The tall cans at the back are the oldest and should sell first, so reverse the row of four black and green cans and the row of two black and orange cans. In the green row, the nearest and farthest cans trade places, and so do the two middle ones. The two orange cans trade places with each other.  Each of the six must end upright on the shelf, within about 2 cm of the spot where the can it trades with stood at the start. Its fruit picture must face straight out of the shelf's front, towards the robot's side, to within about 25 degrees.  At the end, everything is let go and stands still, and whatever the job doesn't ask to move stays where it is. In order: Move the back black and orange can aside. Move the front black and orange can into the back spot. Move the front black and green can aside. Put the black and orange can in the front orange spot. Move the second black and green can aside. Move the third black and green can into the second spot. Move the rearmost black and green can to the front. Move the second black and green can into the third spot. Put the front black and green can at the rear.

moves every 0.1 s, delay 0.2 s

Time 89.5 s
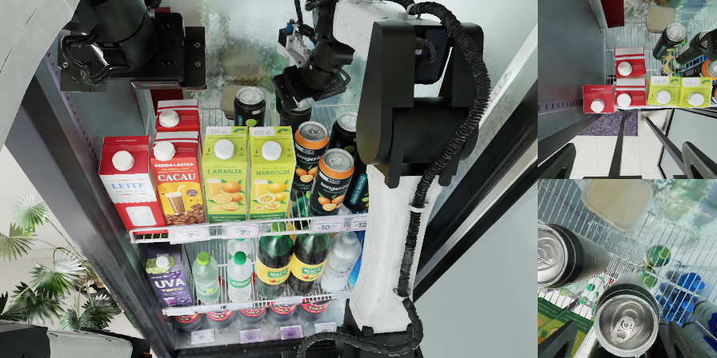C552 R521626398479593531586502551083 L468573342496587550600499509094

R501508503
R501509501
R501509499
R502508499
R501506499
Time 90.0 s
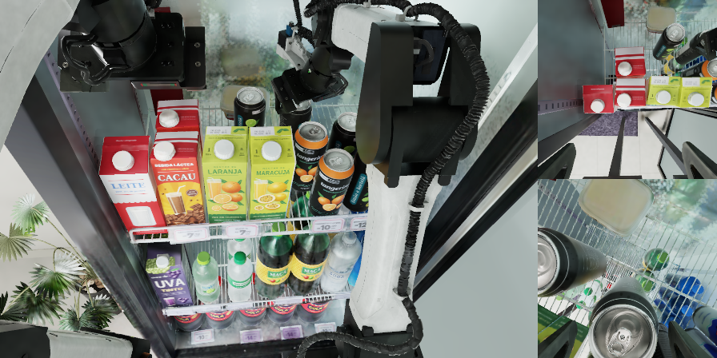C552 R521627400479592534586501551083 L468573342496587550600499509094

R501502501
hold
hold
hold
hold
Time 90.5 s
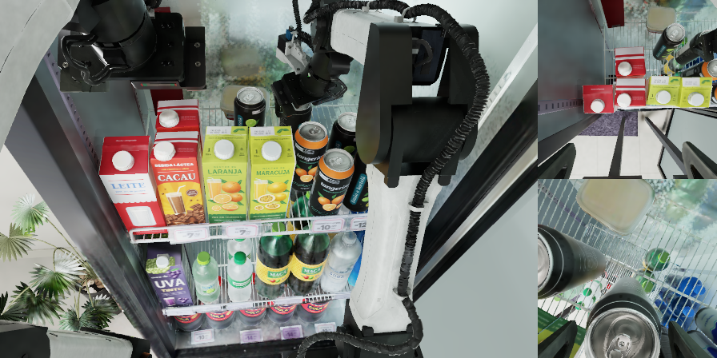C552 R521628400479592534586501551083 L468573342496587550600499509094

hold
R501500499500500499463
R501500499500500499463
R501500499500500499481
R501500499500500500482
R501500499500500500481
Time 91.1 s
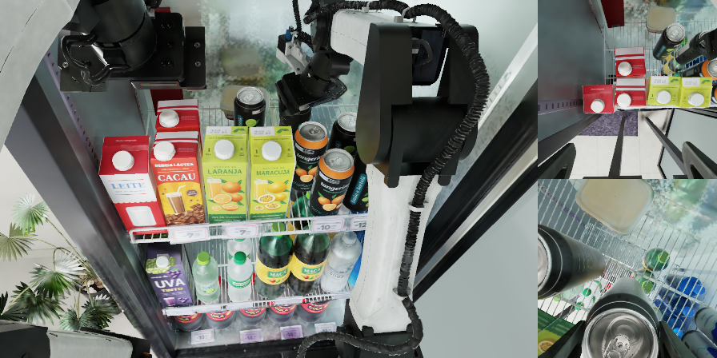C552 R521628400479592534586501551065 L468573342496587550600499509094

R499477508506500501490
R497455516512499502490
R501446519512507502490
R506437522512514503490
R518434529512528503490
R529435534513539503490
R540446534512547503490
R548459531510552503490
R552473527508554503490
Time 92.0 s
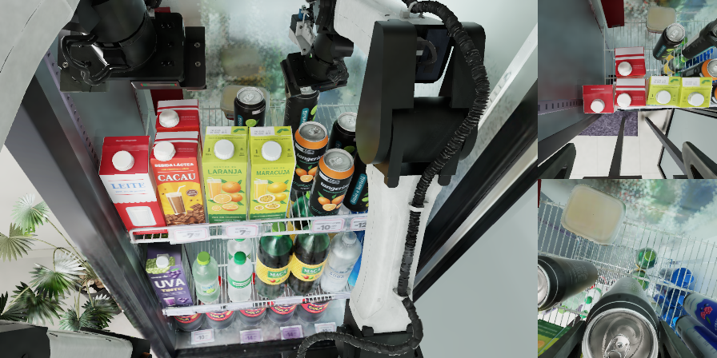C552 R525618405489591541597500524065 L468573342496587550600499509094

R558482524507555502490
R552486517508550501490
R545486513509544500490
R531486512511531499490
R521488514511520498490
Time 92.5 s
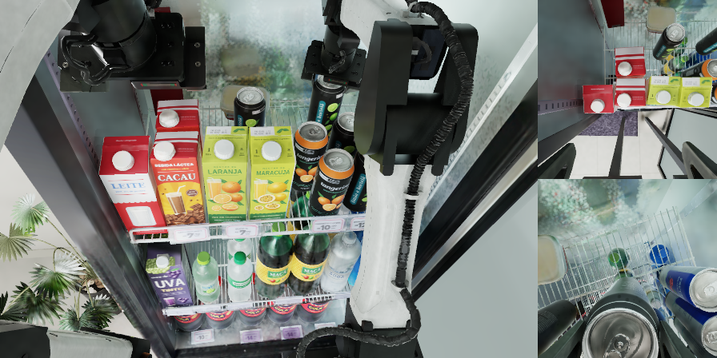C552 R540622408513592537594500467065 L468573342496587550600499509094

R516490515511512498490
R514493516511508498490
R513492517511506497490
R513489518511505497490
R512489516509505497490
